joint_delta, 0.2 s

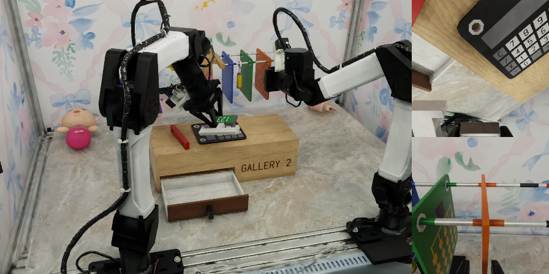R joints 27 91 55 29 24 3, 465 -153 261, 99 3 -12, 3 -100 0, 18. L joints -32 95 93 -70 20 -85, 276 66 220, 6 -45 -89, 75 -57 34, 30. Camera -658 297 701, 85 -19 -49, -21 -98 0

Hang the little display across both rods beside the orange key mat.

R532395403499513439500 L500500500500500500470
